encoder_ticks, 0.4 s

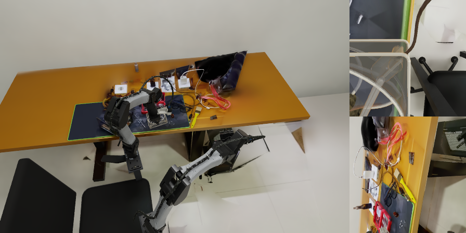R joints 18 114 106 -33 -35 45, 483 25 247, 42 73 -54, 2 -60 -80, 61. L joints 41 79 54 -60 12 45, 203 356 89, 19 -12 -97, -9 -99 10, 4. Camera 24 -494 1152, 21 62 -76, 94 -33 0
2248,3345,3256,1670,1650,2564,61,2509,2952,2662,1361,2187,2557,4

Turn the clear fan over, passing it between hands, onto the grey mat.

2305,3419,3290,1801,1577,2679,60,2556,2917,2652,1408,2323,2553,0
